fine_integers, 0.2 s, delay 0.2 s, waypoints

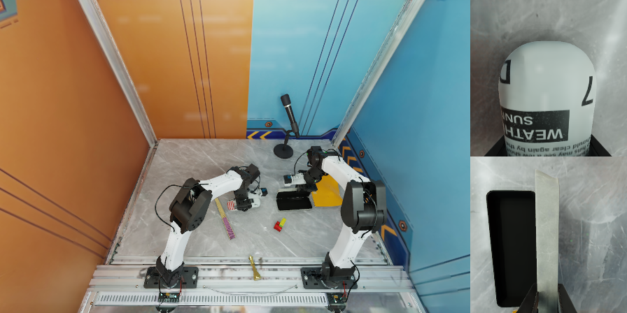R 353 -243 80, 3 26 -96, 100 7 5, 16. L 304 18 27, 2 -10 -99, -99 -16 -1, 58. Camera -133 54 880, 65 1 -76, 0 -100 0
35287,-24339,8031,-20089,-21784,-3195,1594,30418,1808,2700,23420,-19944,1264,5847

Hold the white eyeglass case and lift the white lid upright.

35066,-24101,8034,-20199,-21663,-3102,879,30222,807,2300,20879,-21673,1853,5188
